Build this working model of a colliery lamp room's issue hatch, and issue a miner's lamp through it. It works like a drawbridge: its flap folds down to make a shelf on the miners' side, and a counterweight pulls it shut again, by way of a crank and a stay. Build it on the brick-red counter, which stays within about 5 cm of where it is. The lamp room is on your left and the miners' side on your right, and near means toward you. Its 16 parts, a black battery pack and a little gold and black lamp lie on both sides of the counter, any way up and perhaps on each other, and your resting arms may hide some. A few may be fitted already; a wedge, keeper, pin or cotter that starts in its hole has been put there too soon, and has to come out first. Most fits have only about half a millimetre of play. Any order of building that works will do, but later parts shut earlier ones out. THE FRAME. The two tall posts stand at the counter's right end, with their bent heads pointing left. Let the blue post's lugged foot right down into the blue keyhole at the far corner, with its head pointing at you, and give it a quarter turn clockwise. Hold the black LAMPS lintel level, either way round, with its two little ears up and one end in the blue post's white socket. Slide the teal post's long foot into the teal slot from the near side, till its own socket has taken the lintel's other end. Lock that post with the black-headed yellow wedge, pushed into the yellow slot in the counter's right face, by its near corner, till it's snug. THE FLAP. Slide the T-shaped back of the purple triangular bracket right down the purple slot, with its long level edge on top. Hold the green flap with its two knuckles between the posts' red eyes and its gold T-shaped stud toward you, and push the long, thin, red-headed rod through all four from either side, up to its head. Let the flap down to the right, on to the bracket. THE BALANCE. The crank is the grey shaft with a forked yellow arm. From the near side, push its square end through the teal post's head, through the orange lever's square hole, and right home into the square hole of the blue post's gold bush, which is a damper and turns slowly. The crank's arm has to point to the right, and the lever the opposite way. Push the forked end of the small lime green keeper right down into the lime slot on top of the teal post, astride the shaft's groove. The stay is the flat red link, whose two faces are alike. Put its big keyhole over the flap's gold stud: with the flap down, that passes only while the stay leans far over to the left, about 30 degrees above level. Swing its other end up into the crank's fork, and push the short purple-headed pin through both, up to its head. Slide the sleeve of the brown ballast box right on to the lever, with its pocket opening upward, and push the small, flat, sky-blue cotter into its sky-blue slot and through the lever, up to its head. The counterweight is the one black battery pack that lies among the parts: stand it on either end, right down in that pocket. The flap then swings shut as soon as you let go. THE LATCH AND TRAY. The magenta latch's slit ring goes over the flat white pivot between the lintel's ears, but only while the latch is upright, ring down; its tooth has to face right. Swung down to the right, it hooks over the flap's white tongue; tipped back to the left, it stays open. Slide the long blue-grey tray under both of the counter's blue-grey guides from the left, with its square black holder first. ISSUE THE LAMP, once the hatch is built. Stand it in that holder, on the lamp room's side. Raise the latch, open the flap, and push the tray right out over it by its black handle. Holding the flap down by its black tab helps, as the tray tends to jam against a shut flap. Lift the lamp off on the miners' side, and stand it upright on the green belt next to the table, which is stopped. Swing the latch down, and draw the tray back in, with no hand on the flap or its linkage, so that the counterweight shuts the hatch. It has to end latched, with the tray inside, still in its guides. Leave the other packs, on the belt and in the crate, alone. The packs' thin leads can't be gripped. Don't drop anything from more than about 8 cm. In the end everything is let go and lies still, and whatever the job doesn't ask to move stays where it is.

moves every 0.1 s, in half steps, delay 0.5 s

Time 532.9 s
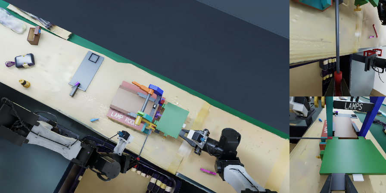C574 R538743282416533543544493590022 L494749253573568498565429472011

R496518495492494502490
R493520495495496503490
R494522496495498503490
R496520495494498501490
R497518495494500501490
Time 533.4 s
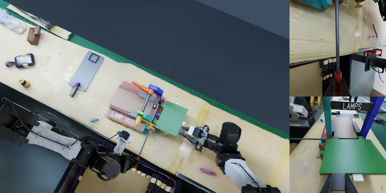C574 R538743284414534538540497592022 L494749253573568498565429471011

R499518494491500500490
R499518494491500500490
R499518494491500500490
R499518494491500500490
R499516494493502499490
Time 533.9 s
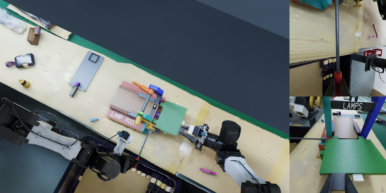C574 R538744285413533537538497592022 L494749253573568498565429471011

R499516494491502500490
R499516494491502500490
R499514494491502500490
R498514492493502499490
R498514492493502499490
R498514492491502500490
